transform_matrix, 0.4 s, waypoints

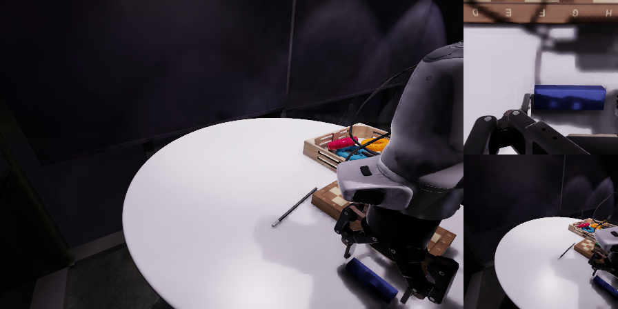R 353 258 19, -1 0 -100, -100 -10 1, 88. Camera 257 557 387, 78 -38 -49, -46 -89 -4
matrix: 0.099 -0.995 -0.007 0.353 -0.995 -0.099 -0.004 0.258 0.003 0.007 -1.000 0.019; gripper: 0.088

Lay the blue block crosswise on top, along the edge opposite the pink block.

matrix: 0.099 -0.995 -0.008 0.355 -0.995 -0.099 -0.003 0.259 0.002 0.008 -1.000 0.009
